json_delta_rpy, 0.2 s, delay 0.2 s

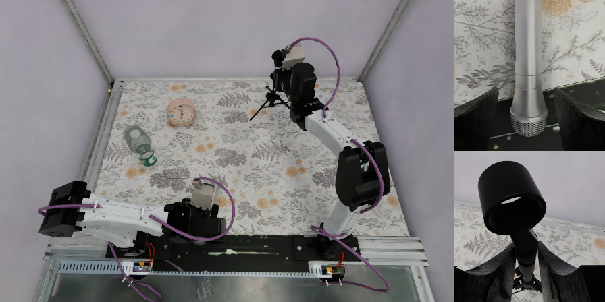R 529 -154 266, 97 23 -12, 23 -97 1, 22. L 70 100 61, 57 -14 -81, -23 -97 0, 60. Camera -183 -4 945, 51 3 -86, 2 -100 -2

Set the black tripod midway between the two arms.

{"right": {"position": {"x": -8.1, "y": 25.5, "z": -7.7}, "rotation": {"roll": 1.0, "pitch": 0.9, "yaw": -3.6}, "grip": 0.00}}
